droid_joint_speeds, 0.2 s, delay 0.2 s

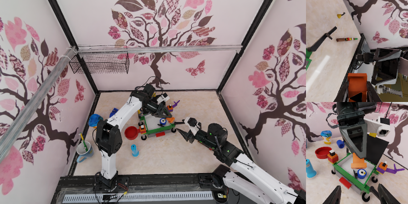R joints 36 42 33 -5 -11 -13, 227 -103 260, 67 70 -24, 74 -65 17, 61. L joints -30 112 107 -63 62 -6, 295 -36 256, -29 -85 -44, -44 -30 85, 26. Camera -125 60 888, 64 -1 -77, -3 -100 -1

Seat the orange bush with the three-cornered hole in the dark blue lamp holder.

[0.05, 0.22, 0.05, 0.22, 0.04, 0.00, 0.34, 0.00, 0.00, 0.00, 0.00, 0.00, 0.00, 1.00]
